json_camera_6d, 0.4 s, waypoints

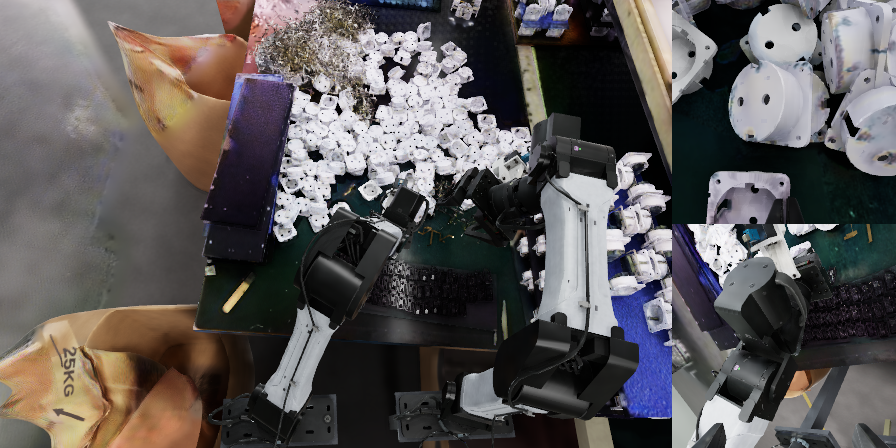R 206 -14 741, -49 18 85, 69 68 25, 72. L 131 7 1051, 13 -8 99, 97 23 -11, 4. Camera 982, 0 -43 -90
{"right": {"position": [0.206, -0.014, 0.741], "rotation": [0.532, -0.714, 0.456, 0.693, 0.676, 0.251], "gripper": 0.072}, "left": {"position": [0.131, 0.007, 1.051], "rotation": [0.220, -0.970, -0.104, 0.967, 0.231, -0.111], "gripper": 0.004}}

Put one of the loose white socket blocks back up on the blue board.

{"right": {"position": [0.206, -0.014, 0.742], "rotation": [0.529, -0.717, 0.453, 0.696, 0.673, 0.253], "gripper": 0.071}, "left": {"position": [0.131, 0.009, 1.051], "rotation": [0.220, -0.972, -0.088, 0.968, 0.228, -0.104], "gripper": 0.018}}
